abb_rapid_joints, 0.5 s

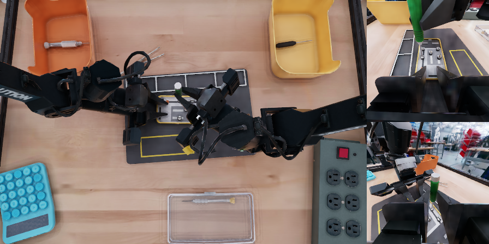R joints 4 112 46 40 39 17, 71 2 83, 57 75 -33, 80 -60 1, 14. L joints 12 109 32 41 11 8, 55 49 15, -2 -83 -56, -100 2 0, 21. Camera -110 -5 699, 19 1 -98, 0 -100 -1
T_ROB_R: MoveAbsJ [4.5,111.8,45.8,40.2,38.8,16.6], vmax, fine, tool0;
T_ROB_R: g_MoveTo 13.7;
T_ROB_L: MoveAbsJ [12.5,108.7,32.2,41.2,11.0,7.9], vmax, fine, tool0;
T_ROB_L: g_MoveTo 20.8;

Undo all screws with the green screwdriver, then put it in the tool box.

T_ROB_R: MoveAbsJ [-4.4,109.0,38.3,50.7,12.8,3.9], vmax, fine, tool0;
T_ROB_R: g_MoveTo 0.0;
T_ROB_L: MoveAbsJ [12.4,108.3,32.5,39.3,10.8,7.8], vmax, fine, tool0;
T_ROB_L: g_MoveTo 20.5;
